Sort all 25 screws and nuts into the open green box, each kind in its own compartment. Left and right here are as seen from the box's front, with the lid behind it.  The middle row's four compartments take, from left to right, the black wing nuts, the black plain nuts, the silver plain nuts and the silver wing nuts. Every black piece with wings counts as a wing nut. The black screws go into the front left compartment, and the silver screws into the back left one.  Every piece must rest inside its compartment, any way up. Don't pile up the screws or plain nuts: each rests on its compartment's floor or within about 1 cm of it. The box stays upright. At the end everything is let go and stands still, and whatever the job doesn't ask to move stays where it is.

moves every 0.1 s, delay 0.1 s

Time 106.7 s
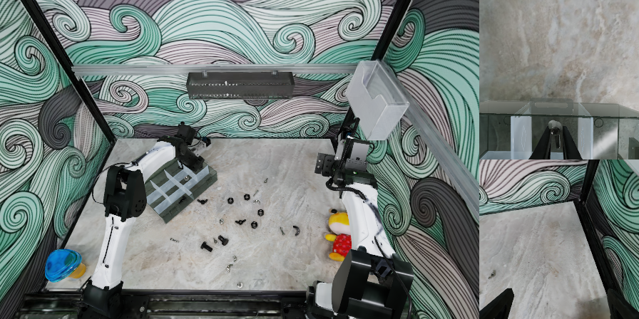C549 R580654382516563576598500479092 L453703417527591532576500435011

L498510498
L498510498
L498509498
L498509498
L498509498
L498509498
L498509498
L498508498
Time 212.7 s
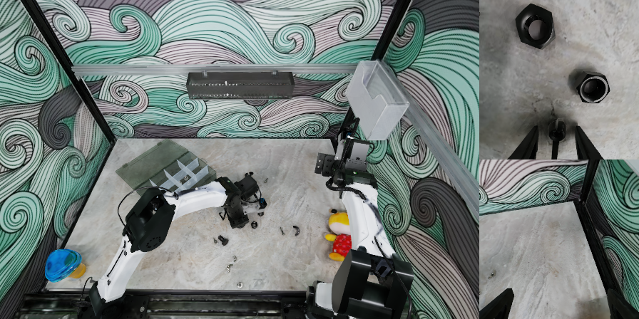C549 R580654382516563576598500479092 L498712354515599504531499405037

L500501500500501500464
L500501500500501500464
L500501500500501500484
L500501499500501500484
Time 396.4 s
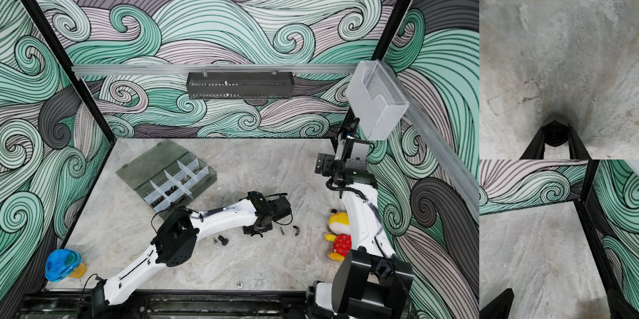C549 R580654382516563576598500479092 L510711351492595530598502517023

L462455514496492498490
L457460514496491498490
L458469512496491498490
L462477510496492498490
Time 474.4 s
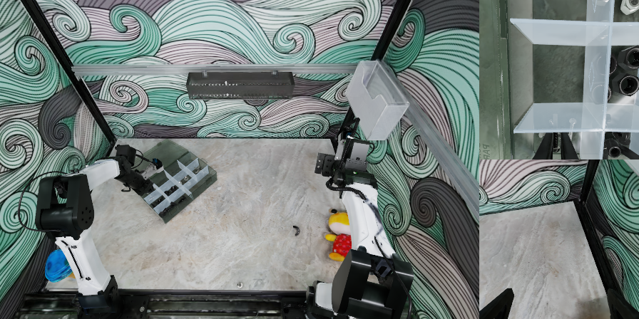C549 R580654382516563576598500479092 L405706388522595524576499435007

L497508494
L497507494
L497507494
L497507494
L497507494
L497508494
L497506495
L498504497
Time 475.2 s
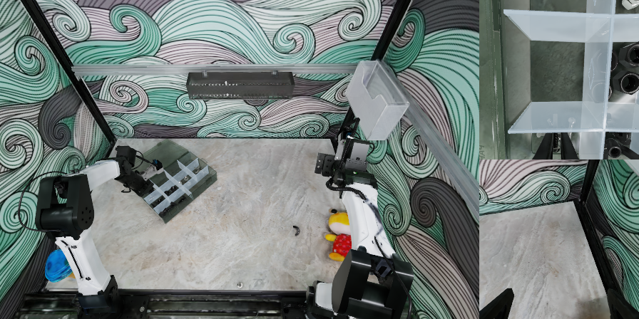C549 R580654382516563576598500479092 L404707387521595523576499435007

L498503499
L498503499
L499503498
L499502499
L499502498
L499502498
L499502498
L499502498
L499502498
L499502499
hold
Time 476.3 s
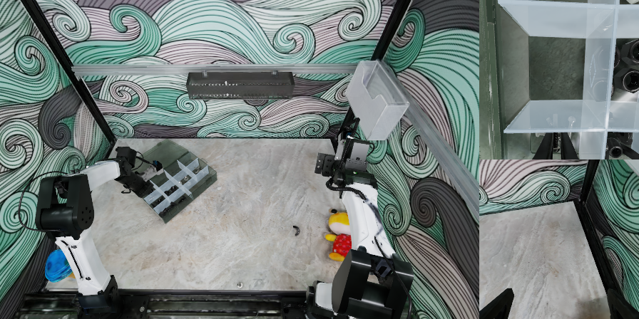C549 R580654382516563576598500479092 L404708387520595523576499435007

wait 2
L500500500500500500514
L500500500500500500508
L500500500500500500505
hold
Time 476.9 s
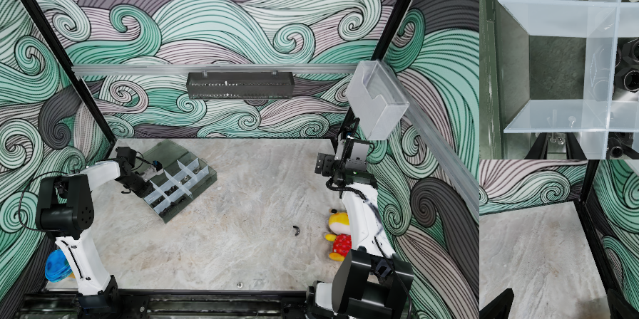C549 R580654382516563576598500479092 L404708387520595523576499435016

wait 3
L500488500
L500475500
L500453500
L500431502
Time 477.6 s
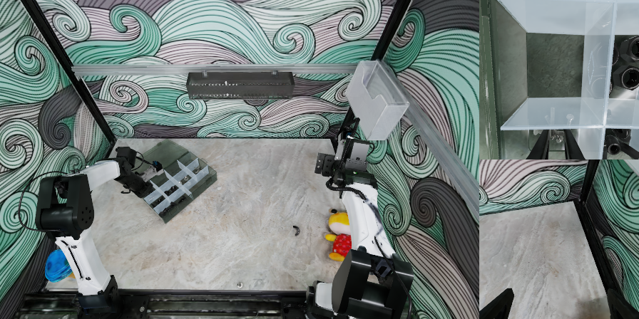C549 R580654382516563576598500479092 L404707386520596521576498435015

L509428494503506500500
L519435482503513499500
L530459468501520498519
L539477464500525497519
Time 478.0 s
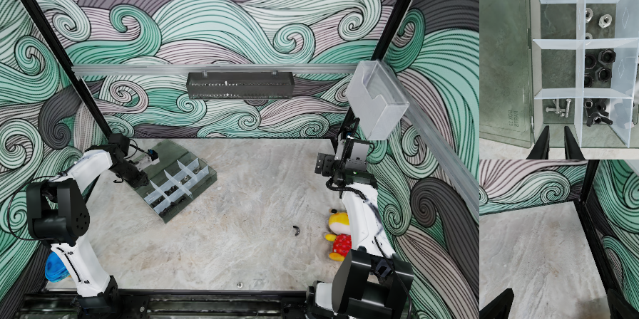C549 R580654382516563576598500479092 L404690386520595523573501432019

L544487463500527496511
L544490462500528495500
L543488465502528495500
L543486466503529494500
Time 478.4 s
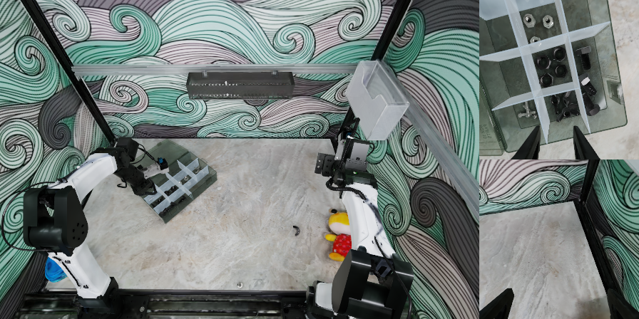C549 R580654382516563576598500479092 L416689376526595515554499416033

L544487466503529494500
L544488466502529494500
L543491465502528493500
L542492464501528493500
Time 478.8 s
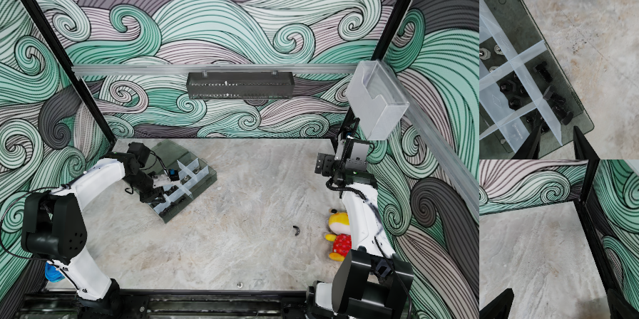C549 R580654382516563576598500479092 L428688367532594508528499404033

L541492463501528493500
L541492464501528493500
L541492464501528493500
L541492464500528493500
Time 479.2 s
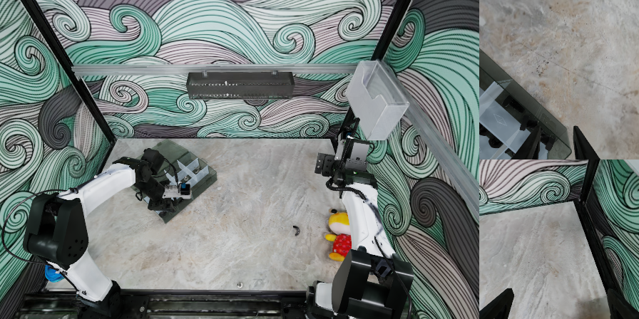C549 R580654382516563576598500479092 L439690357536593499500498400033

L540492464500528493500
L540493462499527493500
L539496461497527493500
L538498460496527494500
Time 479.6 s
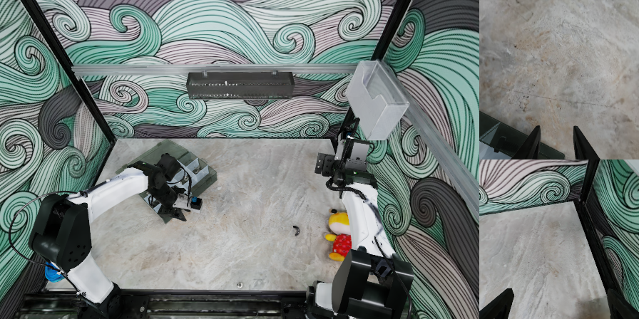C549 R580654382516563576598500479092 L452690349538592490472501404033

L537499460495527495500
L537500461495527495500
L538497463495527495500
L539495465495527494500
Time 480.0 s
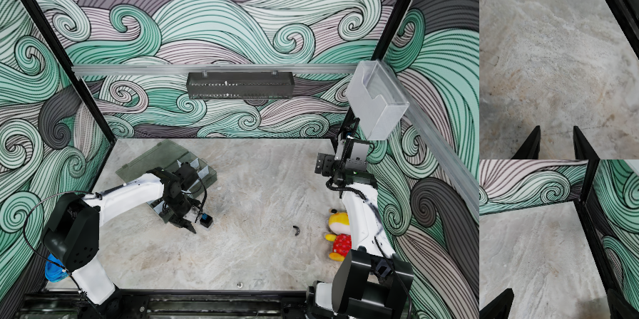C549 R580654382516563576598500479092 L463692338535591477446500416033

L539494465495526494500
L537495464494526495500
L536495462494526496500
L535495462493526497500
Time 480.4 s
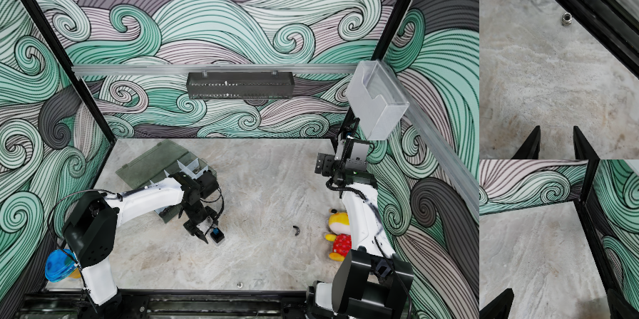C549 R580654382516563576598500479092 L476694328529589466423501436033

L534495461493526497500
L533495461493526498500
L531496460492526498500
L528496461492525499500
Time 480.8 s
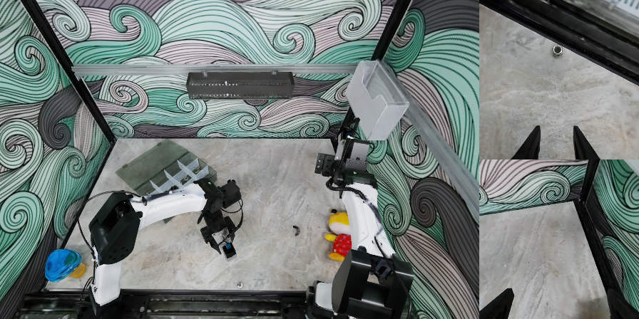C549 R580654382516563576598500479092 L487695320521588458410501457033

L518495468492519500500
L509500472493512501500
L502503475493507501500
L502506476494504501500
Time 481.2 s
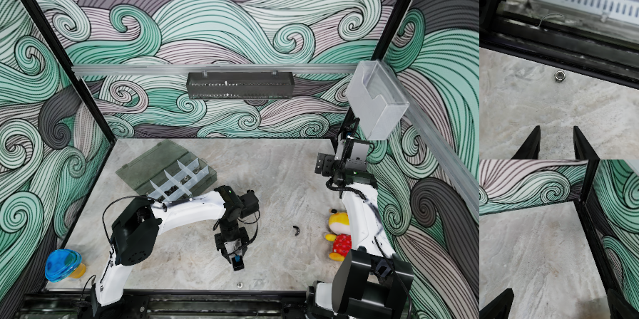C549 R580654382516563576598500479092 L494697313514587453403502474033

L502508477494503501500
L502509478494503501500
L503507482494502501500
L503505484495501501500
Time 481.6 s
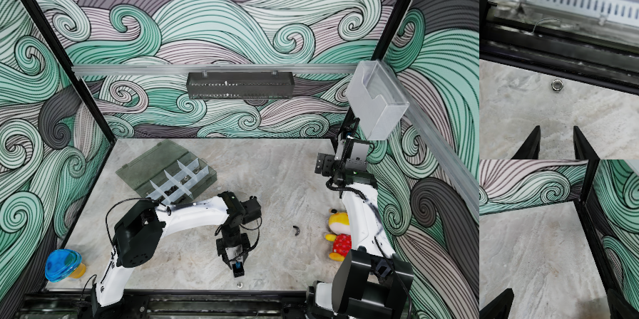C549 R580654382516563576598500479092 L495701309512587452402501478033

L502504484495501501500
L501504483495501501500
L501505483495501501500
L500503485494500501500
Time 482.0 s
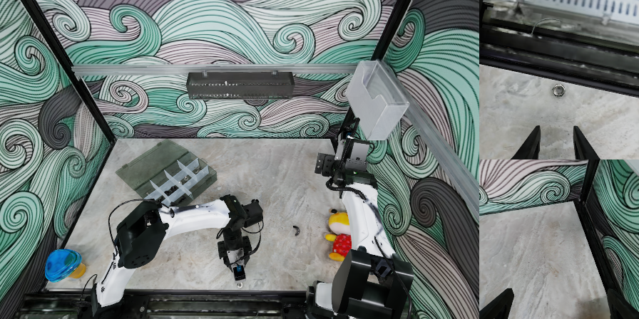C549 R580654382516563576598500479092 L496703308512587452402502480033

L500501487494500502500
L499498488494499502500
L499497488495499502500
L500496488495499501500
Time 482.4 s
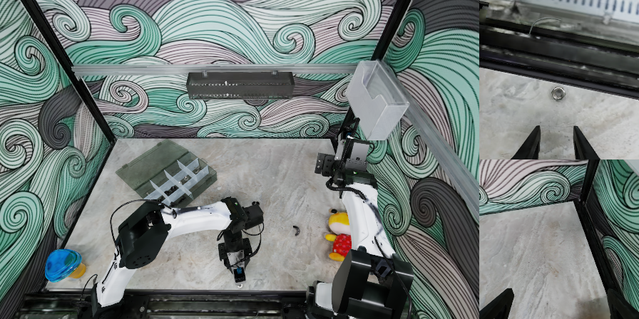C549 R580654382516563576598500479092 L496704307511587452402502480033

L499495488495499501500
L499495488495499502500
L498495488495499502500
L499495488495499502500
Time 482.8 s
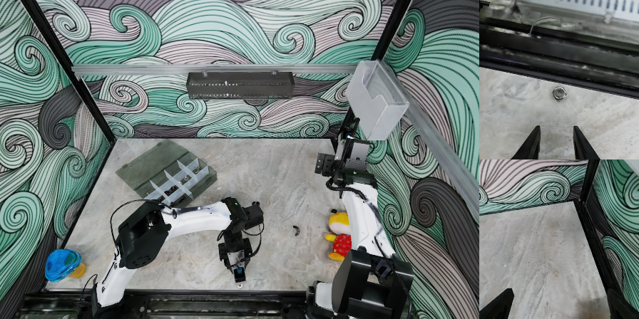C549 R580654382516563576598500479092 L496704307511587452402502480033

L499495488495499502500
L499495488495499502500
L499495488495499502500
L498495488495499502500
L498495490495500502500
L497496493496500501500
L497496495497500501500
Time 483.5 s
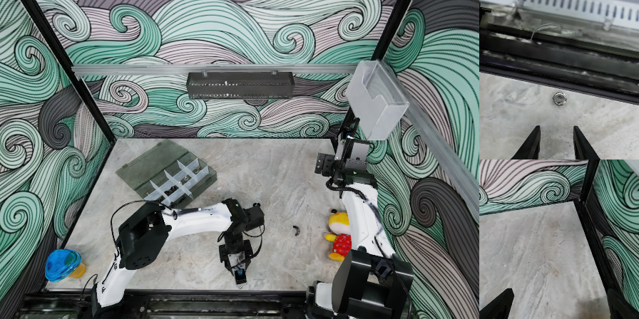C549 R580654382516563576598500479092 L497704305511586450402501480033

L497497496497500501500
L497497496
L497497496
L497497496
L497497496
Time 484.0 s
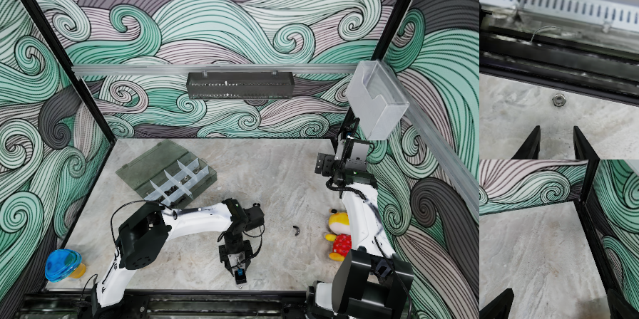C549 R580654382516563576598500479092 L497704305511585449402501480033

L498498497
L498498498
hold
hold
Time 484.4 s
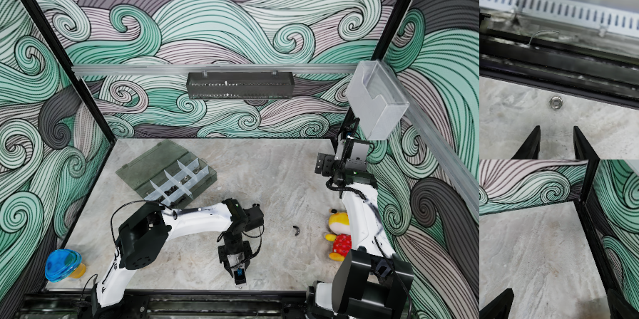C549 R580654382516563576598500479092 L496703304511585448402500480033

hold
L501507496
L503512493
L503517491
L505518492
L506517494501500499500
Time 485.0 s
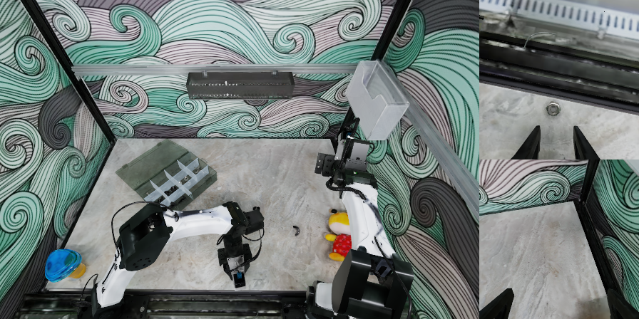C549 R580654382516563576598500479092 L496706302509584447402499481033

L506515496
L505513497
L505512496
L505513496
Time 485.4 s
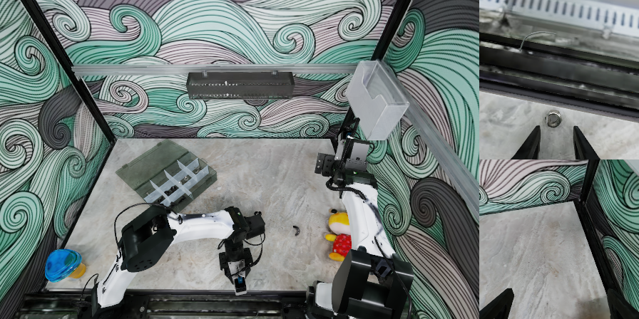C549 R580654382516563576598500479092 L496709300509584447402499481033

L504512497501500500500
L503510498
L503507499
L503505500
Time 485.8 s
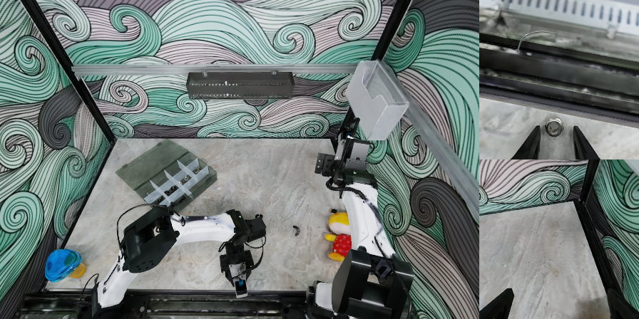C549 R580654382516563576598500479092 L497711299509584447402499482033

L502505501
L502505501
L502505501
L502505501
L502505501
L502504500
L501503500
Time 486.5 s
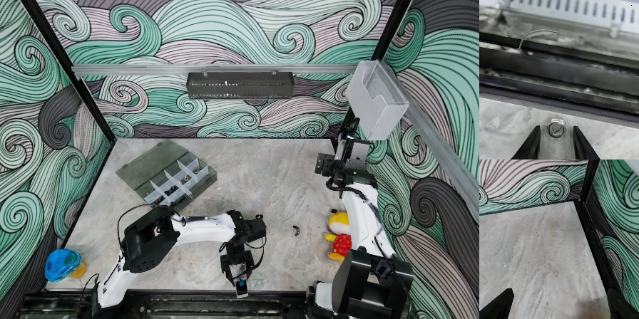C549 R580654382516563576598500479092 L497711299510585448402500481033

L500502500
hold
hold
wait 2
L499501500500500500468
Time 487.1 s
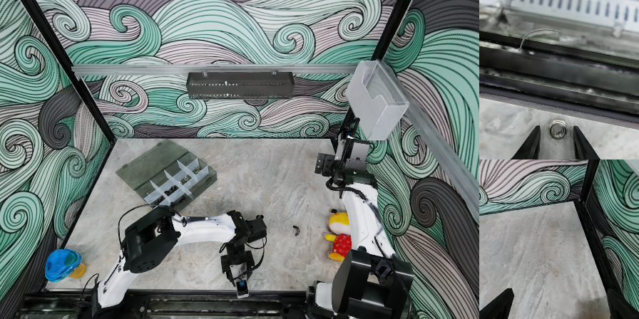C549 R580654382516563576598500479092 L498712299510585448402500481033

L499501500500500500468
L499500500500500500483
L499500500500500500483
L499500500500500500483
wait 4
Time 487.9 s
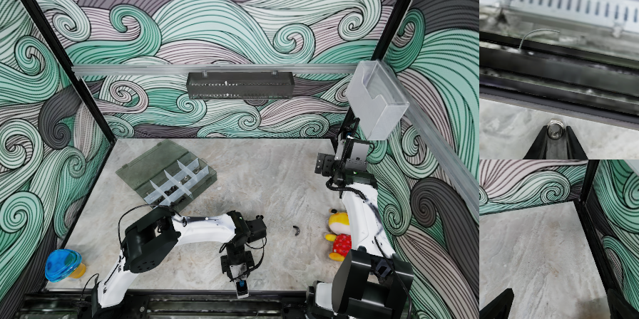C549 R580654382516563576598500479092 L498712299510584447402500481019

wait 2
L499487501
L499474501
L493463512502494501490
L489452523504488500490
L486453534506481498490
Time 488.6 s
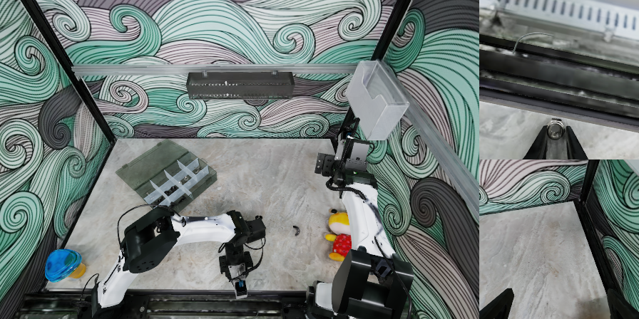C549 R580654382516563576598500479092 L496710299508584447402496480019

L480461542507476499490
L483477531504481500490
L486485531505481501490
L487485534506480500490
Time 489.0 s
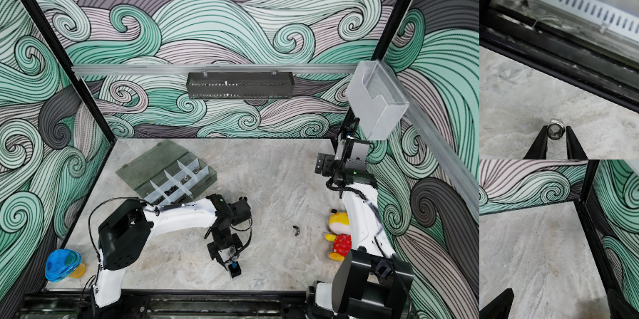C549 R580654382516563576598500479092 L489701310518587453409496458019

L491484528506484499490
L490480535507482498490
L489479539507479498490
L490483530506483498490
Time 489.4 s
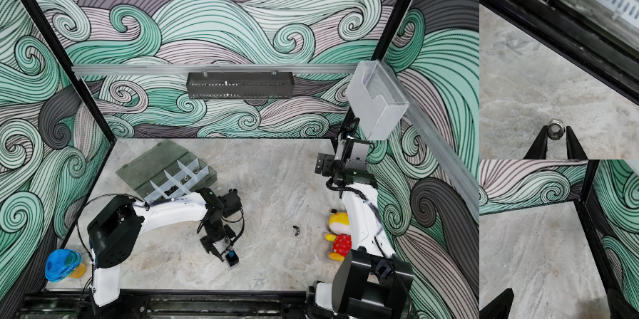C549 R580654382516563576598500479092 L484699318523589460418495442019

L488482534507481499490
L487481537507480500490
L491482531507484499490
L487481535507482500490
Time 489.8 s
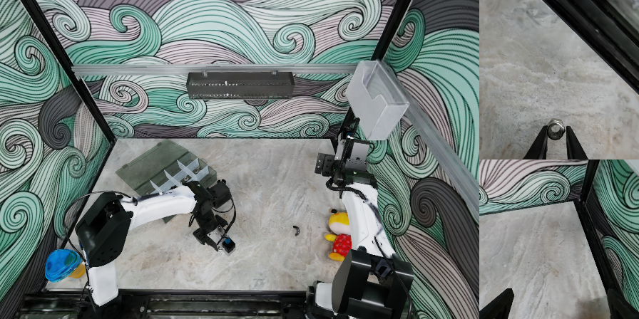C549 R580654382516563576598500479092 L479698327528590467431495428019

L485481538507480500490
L488482530506484500490
L486481535507481500490
L485479537507479501490
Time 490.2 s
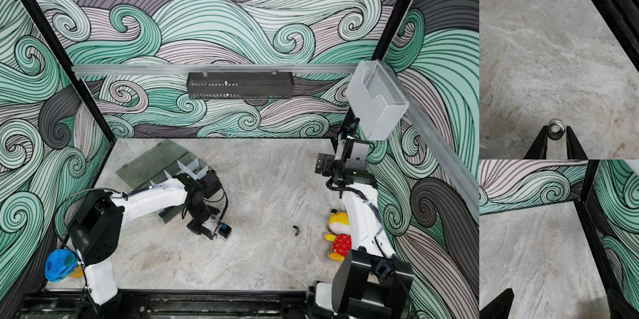C549 R580654382516563576598500479092 L474696334530592474443495418019

L489480532507483500490
L486479537507481500490
L485476542508479501490
L490476536508483500490
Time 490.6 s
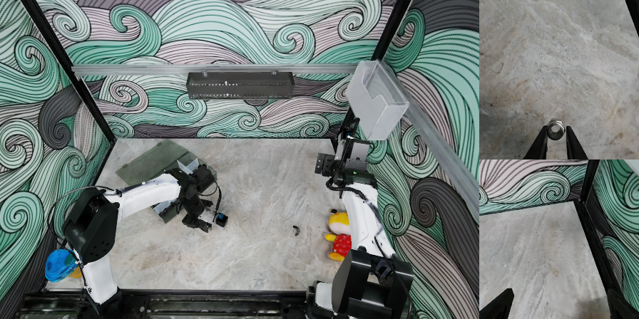C549 R580654382516563576598500479092 L469696341529593480459494409019

L488474540508481500490
L484475540507479501490
L488476534506483501490
L484476538506481502490
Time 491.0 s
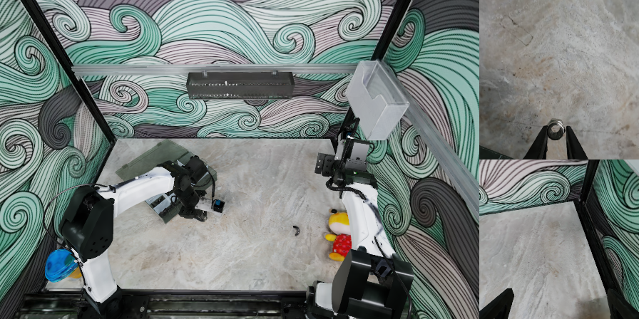C549 R580654382516563576598500479092 L464693351530595489476496403019

L482478540505479503490
L486482532504483502490
L482486536503481503490
L479489537502479505490
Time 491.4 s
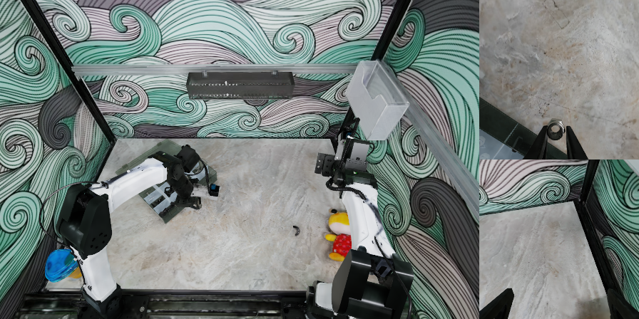C549 R580654382516563576598500479092 L459689361528596497496498400019

L485490532503483504490
L481489536503480504490
L479489538503478504490
L485489533503483503490
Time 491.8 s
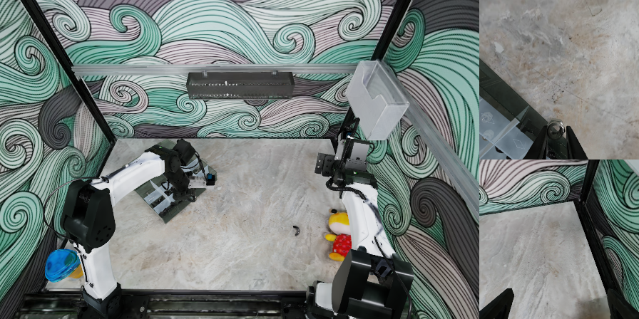C549 R580654382516563576598500479092 L454688369524597501515497401019

L480491536503480504490
L478492537502479504490
L483492532502483503490
L479492535502480504490
